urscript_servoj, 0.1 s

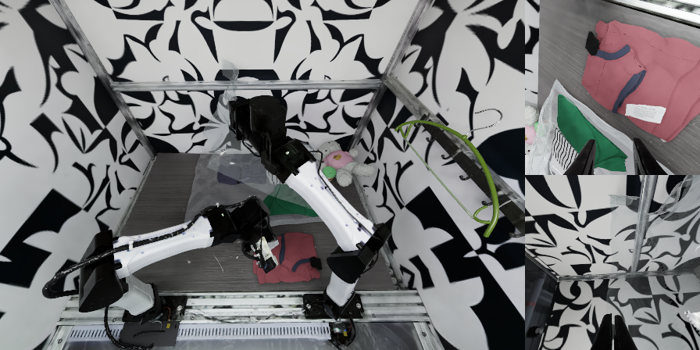R joints 41 103 121 -17 10 94, 432 18 510, 86 51 1, -3 7 -100, 1. L joints -61 96 76 -36 13 94, 179 -89 147, 6 -57 -82, -35 76 -55, 34. Camera -54 -57 801, 63 -1 -78, -1 -100 0
servoj([0.7159, 1.8010, 2.1143, -0.2967, 0.1722, 1.6393]) # right
rq_move(251) # right
servoj([-1.0627, 1.6818, 1.3272, -0.6342, 0.2238, 1.6404]) # left
rq_move(158) # left

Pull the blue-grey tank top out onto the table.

rq_move(255) # right
servoj([-0.9662, 1.4838, 1.2048, -0.8006, 0.0974, 1.4683]) # left
rq_move(155) # left
